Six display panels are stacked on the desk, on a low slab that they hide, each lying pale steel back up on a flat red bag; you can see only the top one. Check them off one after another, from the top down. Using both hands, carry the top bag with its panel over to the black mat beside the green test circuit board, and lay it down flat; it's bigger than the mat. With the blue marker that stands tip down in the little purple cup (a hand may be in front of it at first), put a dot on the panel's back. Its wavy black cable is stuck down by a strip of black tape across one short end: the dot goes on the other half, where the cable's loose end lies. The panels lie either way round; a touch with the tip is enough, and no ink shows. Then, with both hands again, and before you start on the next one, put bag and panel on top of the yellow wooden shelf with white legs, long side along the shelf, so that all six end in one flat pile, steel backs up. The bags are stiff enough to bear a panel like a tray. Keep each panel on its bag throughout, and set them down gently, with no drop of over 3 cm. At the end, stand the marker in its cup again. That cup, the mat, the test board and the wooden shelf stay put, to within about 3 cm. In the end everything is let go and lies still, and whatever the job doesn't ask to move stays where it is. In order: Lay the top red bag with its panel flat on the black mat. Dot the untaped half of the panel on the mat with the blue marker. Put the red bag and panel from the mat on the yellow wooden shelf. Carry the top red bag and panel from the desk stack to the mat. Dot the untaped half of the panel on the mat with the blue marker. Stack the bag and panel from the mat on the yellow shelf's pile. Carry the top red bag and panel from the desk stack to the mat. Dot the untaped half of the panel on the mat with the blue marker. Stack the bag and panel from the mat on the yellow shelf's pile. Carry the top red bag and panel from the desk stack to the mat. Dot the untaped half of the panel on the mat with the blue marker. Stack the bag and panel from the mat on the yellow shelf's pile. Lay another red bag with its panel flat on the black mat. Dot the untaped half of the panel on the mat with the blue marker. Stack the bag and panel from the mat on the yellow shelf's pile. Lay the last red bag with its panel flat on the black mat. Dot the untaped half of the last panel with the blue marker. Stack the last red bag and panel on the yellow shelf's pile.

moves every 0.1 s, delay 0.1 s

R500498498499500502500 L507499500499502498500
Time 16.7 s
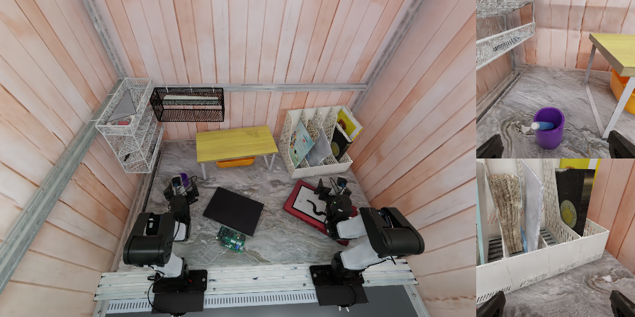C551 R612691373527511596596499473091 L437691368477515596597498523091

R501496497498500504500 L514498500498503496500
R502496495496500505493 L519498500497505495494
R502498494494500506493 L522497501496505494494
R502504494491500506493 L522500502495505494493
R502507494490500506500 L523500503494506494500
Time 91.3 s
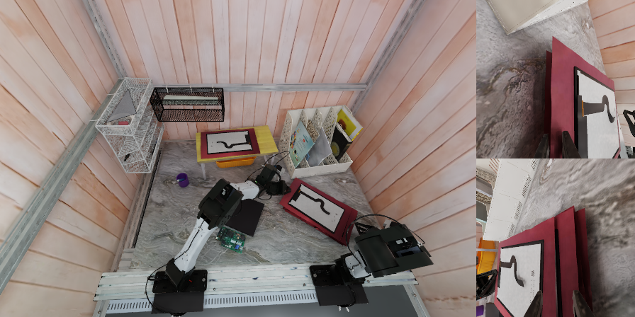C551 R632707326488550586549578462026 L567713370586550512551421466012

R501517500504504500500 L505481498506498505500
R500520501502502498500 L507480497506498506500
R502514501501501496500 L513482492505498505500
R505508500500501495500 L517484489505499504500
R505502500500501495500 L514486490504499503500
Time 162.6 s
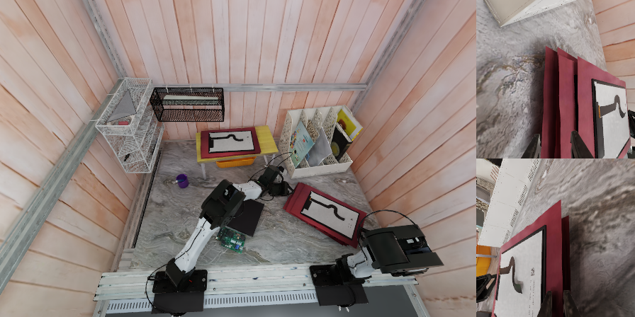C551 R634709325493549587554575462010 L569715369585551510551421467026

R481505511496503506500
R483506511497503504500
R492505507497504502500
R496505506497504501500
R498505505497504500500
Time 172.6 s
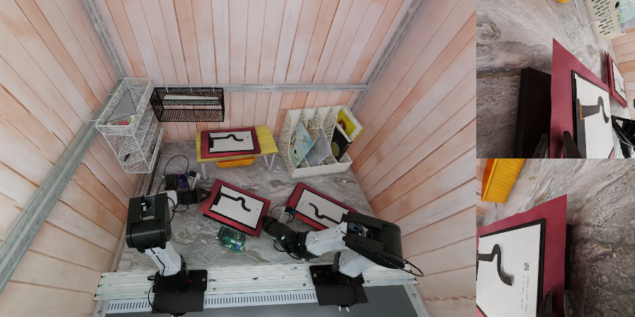C551 R532715337463554576565573479011 L470708361578550538560423477013

R494493510507504506500 L491523489489496498507
R494493510507504507500 L491523489490496498500
R495490509507504507500 L491522487489496498500
R495487509507503506500 L492520486489496498500
R496485508506503506500 L492518485489496498500
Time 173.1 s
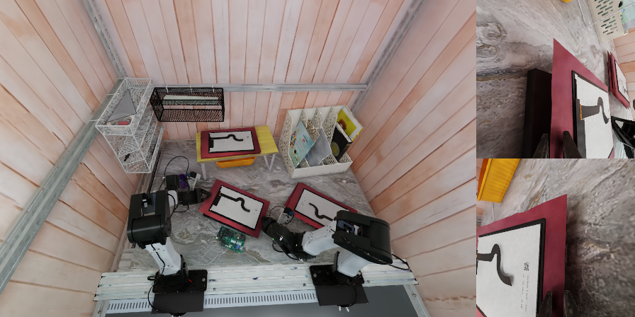C551 R532718337464554576565573479011 L469710362578550538560424476013

R496485508506503506500 L492518485489496498500
R496485508506503506500 L492518485488496498500
R496485508506504506500 L492518485488496498500
R496485508506503506500 L493517485489496498500
R496485508506504507500 L494516487490496499500
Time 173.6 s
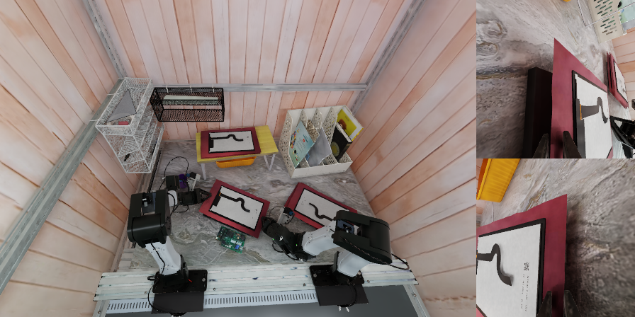C551 R532718337463554576566573480011 L469711361579548538558422478012

R496484509506504507500 L496512490492497500500
R496484509505504508500 L497509494494498501500
R497485508505504507500 L498506496495499502500
R496487507504503506500 L499505497497499502500
R495489506503502506500 L499505498
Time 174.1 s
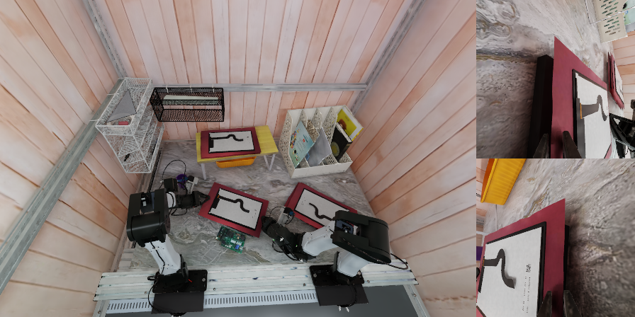C551 R532717338465551579564574481011 L467713358579549537557420484012

R494491504502501506500 L500504500
R493493503501500505500 L500504500
R493494501500499505500 L500503500
R493495501500499504500 L500503500
R493496500499498504500 L500502500
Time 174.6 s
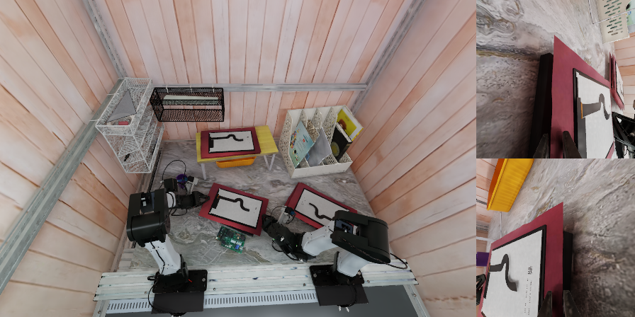C551 R532716340466548581563576481010 L467714358578550537558420486012

R494496500499498503500
R494497499499498503500
R494497499
R495497499
R495497499
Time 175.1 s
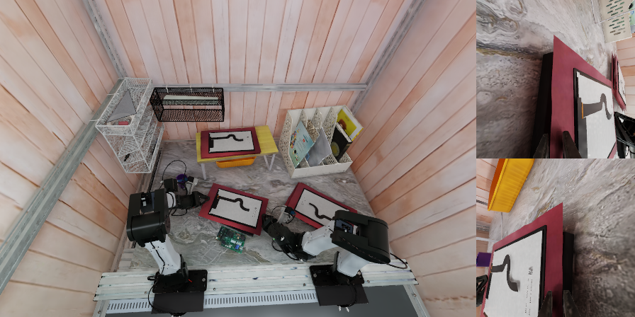C551 R532716340465548580562576481010 L467715358577551537559420487012

R495497499
R495497500
R495497500
R496497500
R496497500
R496497500 L502499500
R496497500 L502499500
R497497500 L502499500
R497497500 L502499499
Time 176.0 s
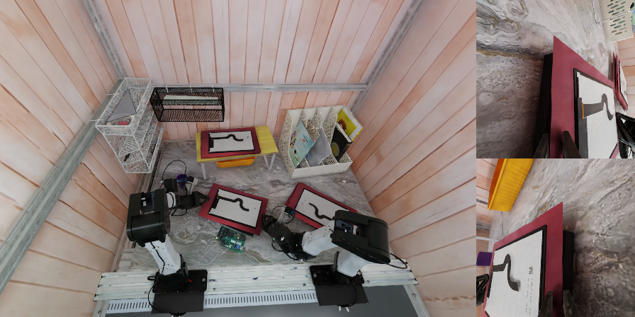C551 R532716340465548580562576481010 L467715358577552537560421486012

R497497500 L502499499
R497497500 L502499499
R497497500 L502499499
R497497500 L502499499
R497498500 L502499498
R498498500 L502499498
R498498500 L502499498
R497497500 L502499498
R497497500 L502499498
R499502500501500500500 L502504498
R501507499502501500500 L501509498500501498500
R500510498 L501514498
R500513497 L500515498501501498500
R500508497503501501516 L500509498502500498514
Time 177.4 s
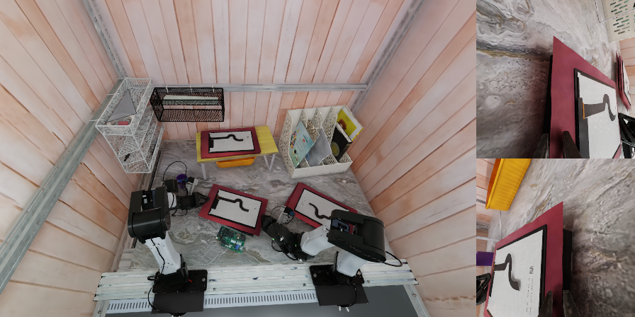C551 R532718339465549580562576481010 L467719359577552537560421485013

R501503498503501501516 L501503498502500498514
R504504498502501499509 L501499498500500498508
R517519497499503491500 L497499500498498498500
R520523496498503488500 L497500500497498498500
R521525495497503487500 L497500500497498498500
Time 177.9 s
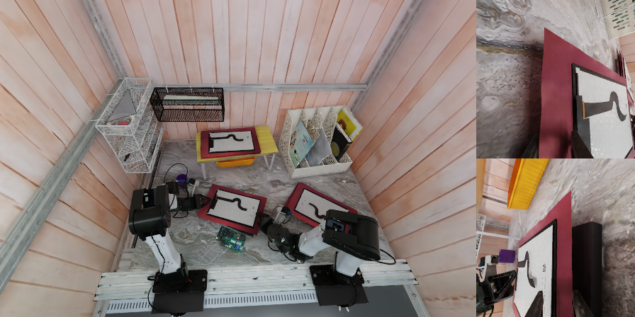C551 R526712340457540581552584486025 L467719358578550537559422481026

R520529496496504487500 L495499502499501499500
R519530497495505488500 L493498503501504500500
R519527498496505489500 L483500507499502503500
R518520499497505490500 L473501510496498505500
R517517500498505490500 L468490511496495510500
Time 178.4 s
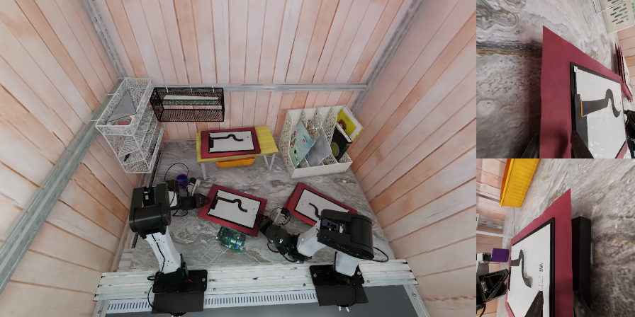C551 R526716339458542581553583484025 L467719359580550532558421479026

R518517500498505490500 L466480513497493515500
R519518499498504490500 L469467512498493519500
R519518499498504490500 L470455514500493521500
R519517499498504490500 L468449516501493523506
R518516499498504490500 L468449514500493523506
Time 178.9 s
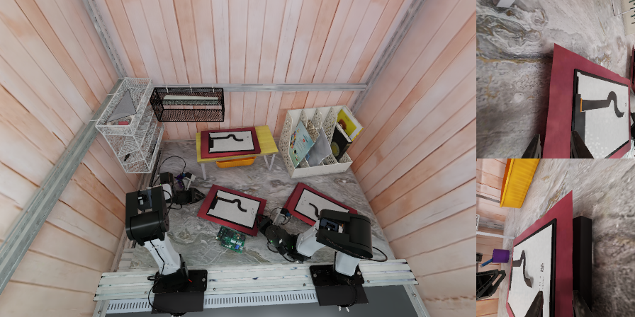C551 R526716339459542581553583484025 L458710362567566533573433485029

R517516499497503490500 L474464508499494517500
R516516498497503490500 L473466507498494519500
R514515497497502491500 L469465507498494521500
R511513497497500493500 L473467510501495518500
R500502499 L465470513503495520500
